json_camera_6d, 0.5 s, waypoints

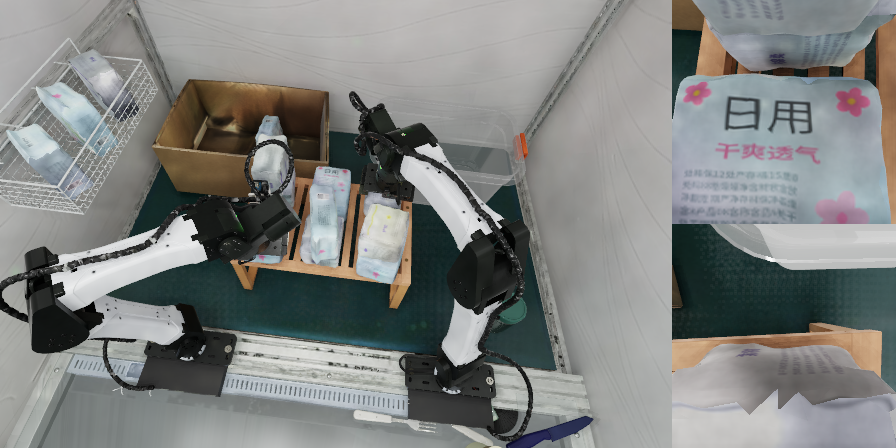R 116 -74 844, 4 23 97, 98 16 -8, 74. L -156 24 784, 0 -5 100, 100 6 0, 75. Camera 879, 3 -53 -85
{"right": {"position": [0.116, -0.074, 0.844], "rotation": [0.173, -0.960, 0.222, 0.984, 0.159, -0.077], "gripper": 0.074}, "left": {"position": [-0.156, 0.024, 0.784], "rotation": [0.063, -0.997, -0.045, 0.998, 0.063, 0.003], "gripper": 0.075}}

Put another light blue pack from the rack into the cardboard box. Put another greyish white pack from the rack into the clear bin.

{"right": {"position": [0.130, -0.106, 0.815], "rotation": [0.170, -0.966, 0.193, 0.984, 0.156, -0.083], "gripper": 0.064}, "left": {"position": [-0.173, 0.015, 0.739], "rotation": [0.048, -0.997, -0.056, 0.999, 0.048, 0.009], "gripper": 0.063}}
